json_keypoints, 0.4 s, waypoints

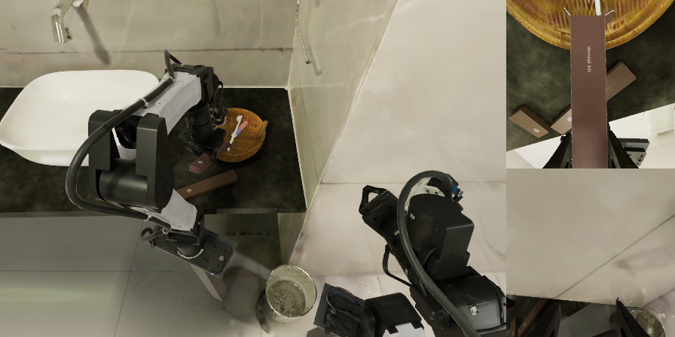R 193 -132 216, 81 33 -49, 2 -84 -54, 50. L 204 283 114, -1 -1 -100, 7 -100 1, 31. Camera -146 -15 705, 51 24 -83, 41 -91 0
{"right": {"points": [96.0, -171.8, 274.1, 192.4, -102.6, 234.8, 193.6, -161.3, 196.8]}, "left": {"points": [205.6, 284.4, 233.8, 206.1, 257.8, 114.0, 202.6, 309.2, 113.6]}}

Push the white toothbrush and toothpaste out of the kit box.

{"right": {"points": [120.9, -234.4, 328.2, 202.6, -192.6, 243.3, 202.7, -262.2, 237.9]}, "left": {"points": [196.6, 284.5, 233.1, 198.6, 265.7, 113.2, 195.7, 301.8, 113.0]}}
